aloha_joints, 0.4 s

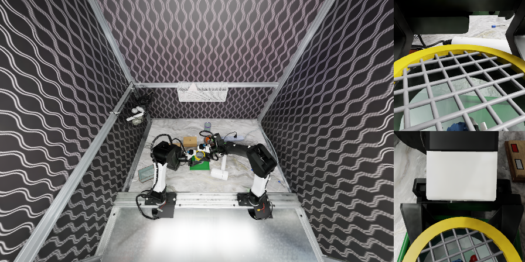R joints 35 108 63 -9 -48 -44, 279 43 90, -10 84 -54, 99 11 -1, 79. L joints -18 123 29 76 65 17, 277 49 44, 9 -99 -14, -100 -9 0, 70. Camera -126 58 887, 63 1 -78, 1 -100 -1
[-0.314, 2.147, 0.508, 1.319, 1.134, 0.291, 0.75, 0.615, 1.881, 1.099, -0.151, -0.845, -0.770, 0.85]

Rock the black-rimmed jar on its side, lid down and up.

[-0.316, 2.147, 0.507, 1.323, 1.132, 0.283, 0.65, 0.686, 1.755, 0.887, 0.146, -0.601, -0.434, 0.74]
